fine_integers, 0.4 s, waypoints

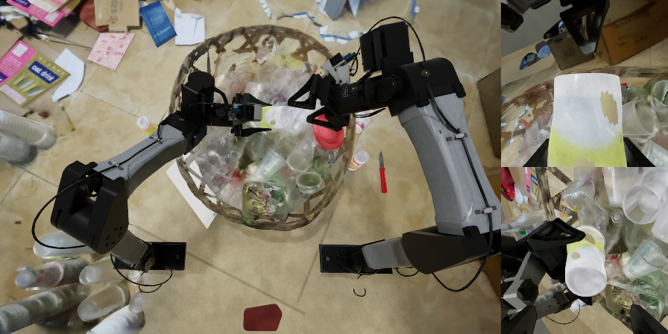R 345 -110 472, 13 71 -69, -13 -68 -73, 79. L 362 -34 398, 4 -98 -20, -93 3 -35, 58. Camera 82 2 964, 25 1 -97, 1 -100 -1
34477,-10961,47170,-23202,2174,-893,7884,36189,-3409,39811,11751,-16375,13726,5770

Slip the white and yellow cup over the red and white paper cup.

34847,-8108,44495,-23486,2130,-437,7802,36189,-3408,39811,11752,-16375,13725,5558
